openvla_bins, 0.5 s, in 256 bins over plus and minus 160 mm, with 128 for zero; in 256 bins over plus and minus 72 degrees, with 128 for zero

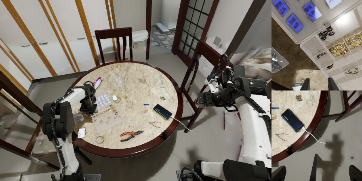R 353 59 610, -2 28 96, 100 -3 3, 94. L -317 173 867, -5 70 71, 100 8 -1, 27. Camera 799, -2 -69 -72

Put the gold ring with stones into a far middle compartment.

128 128 128 128 128 128 255 215 125 129 132 173 168 61
